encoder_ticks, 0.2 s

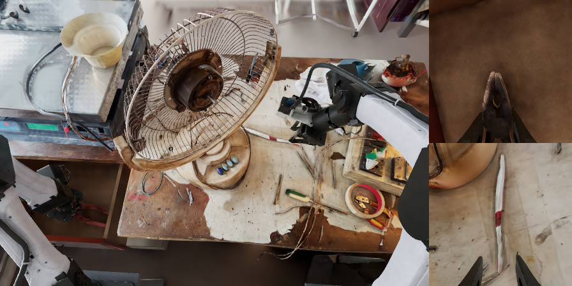R joints 7 120 90 -49 -27 -64, 425 -182 296, 12 48 -87, 96 -27 -2, 34. L joints 34 139 45 19 -18 -41, 236 535 56, 2 40 -91, 98 -20 -6, 29. Camera 58 3 960, 44 5 -89, 5 -100 -3
2129,3411,3069,1494,1744,1320,34,2434,3627,2555,2264,1840,1581,29

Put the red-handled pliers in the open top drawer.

2130,3410,3068,1495,1745,1321,33,2431,3631,2531,2273,1807,1567,0
